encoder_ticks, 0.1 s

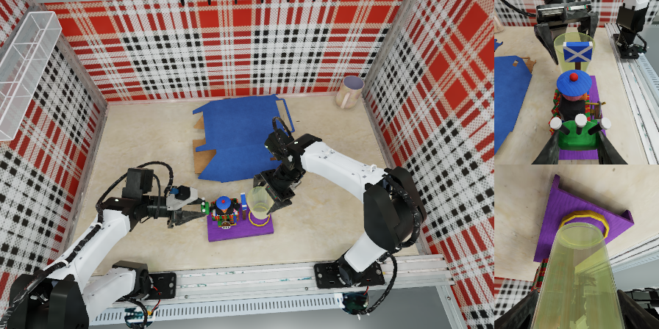R joints 33 95 69 -60 -34 94, 205 -62 125, -25 50 -83, -87 -49 -3, 76. L joints -11 63 31 -27 63 57, 182 118 154, 6 -92 -40, -100 -6 -2, 37. Camera -111 3 874, 51 -3 -86, -6 -100 0
2419,3133,2831,1369,1660,3113,76,1926,2760,2395,1737,2763,2695,37

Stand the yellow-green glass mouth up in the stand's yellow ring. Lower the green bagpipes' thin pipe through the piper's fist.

2420,3140,2830,1366,1618,3110,66,1924,2760,2376,1750,2764,2687,26
